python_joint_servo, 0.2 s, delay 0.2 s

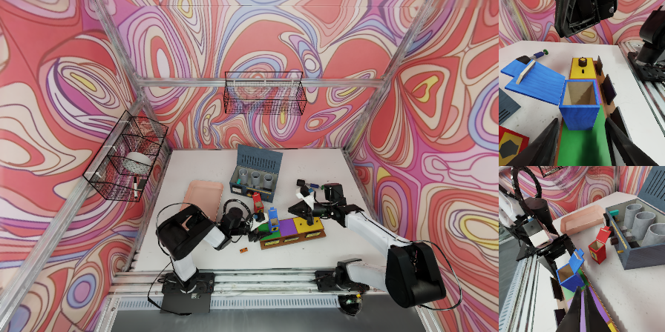R joints 10 71 34 -15 -59 -29, 239 -116 149, 18 91 -39, 91 -30 -28, 5. L joints -43 100 21 57 35 13, 201 -19 69, 17 -93 -32, -98 -18 0, 57. Camera -121 64 886, 64 -1 -77, -1 -100 0
right.servo_j([0.173, 1.237, 0.600, -0.253, -1.035, -0.513])
right.gripper.move(0.005)
left.servo_j([-0.758, 1.753, 0.367, 0.999, 0.604, 0.230])
left.gripper.move(0.057)

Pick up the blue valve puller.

right.servo_j([0.054, 1.376, 0.794, -0.544, -0.887, -0.075])
right.gripper.move(0.012)
left.servo_j([-0.704, 1.650, 0.331, 0.924, 0.670, 0.264])
